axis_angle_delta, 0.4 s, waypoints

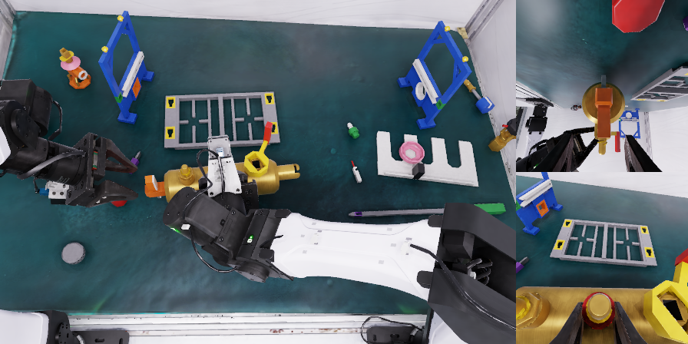R 283 51 115, 86 12 -49, 13 -99 -1, 29. L 265 209 119, 7 -70 -71, 99 12 -2, 45. Camera -14 21 724, 44 -5 -90, -2 -100 5

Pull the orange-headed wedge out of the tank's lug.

right rotation: -0.63 0.60 -0.49 0.3; gripper: 0.0
left position: 0.8 -1.6 -2.0; rotation: 0.21 0.97 -0.10 0.4; gripper: 4.6
